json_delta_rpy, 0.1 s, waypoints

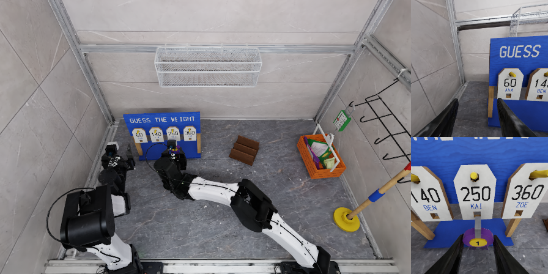R 439 190 135, 98 4 -18, 3 -100 -3, 45. L 406 397 193, 99 14 7, 14 -99 -4, 62. Camera -121 65 891, 64 -1 -77, -1 -100 1

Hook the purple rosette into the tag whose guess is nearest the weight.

{"right": {"position": {"x": 7.7, "y": 2.3, "z": -9.0}, "rotation": {"roll": -1.4, "pitch": 1.0, "yaw": 0.7}, "grip": 0.00}, "left": {"position": {"x": 0.0, "y": 0.1, "z": 0.0}, "rotation": {"roll": 0.2, "pitch": -0.2, "yaw": 0.0}, "grip": 0.66}}
